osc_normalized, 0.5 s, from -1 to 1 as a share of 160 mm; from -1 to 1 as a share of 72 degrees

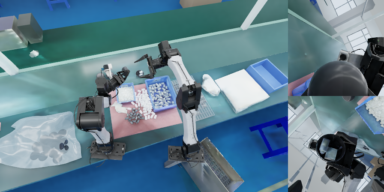R 414 81 230, -17 92 -36, -62 -38 -68, 92. L 407 155 193, 76 -65 1, -30 -33 90, 60. Camera -151 32 940, 48 1 -88, 7 -100 2

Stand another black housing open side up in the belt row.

[0.002, 0.000, 0.007, 0.006, -0.001, 0.000, -0.94, 0.000, 0.001, 0.003, -0.001, -0.001, 0.002, -0.03]
